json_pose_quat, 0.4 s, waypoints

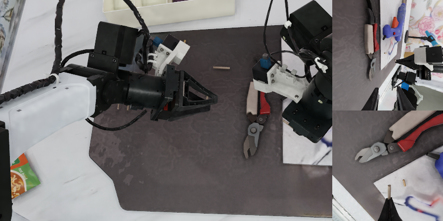R 254 -82 70, -10 22 -97, 78 -59 -21, 2. L 290 74 102, 1 -90 -44, 0 -44 90, 26. Camera 10 11 719, 39 20 -90, 7 -98 -18
{"right": {"position": [0.254, -0.082, 0.070], "rotation": [0.121, -0.892, -0.435, -0.004], "gripper": 0.002}, "left": {"position": [0.290, 0.074, 0.102], "rotation": [0.531, 0.847, 0.002, 0.004], "gripper": 0.026}}

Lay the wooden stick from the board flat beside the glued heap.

{"right": {"position": [0.240, -0.038, 0.080], "rotation": [0.265, -0.921, -0.285, -0.003], "gripper": 0.000}, "left": {"rotation": [0.532, 0.847, 0.002, 0.004]}}
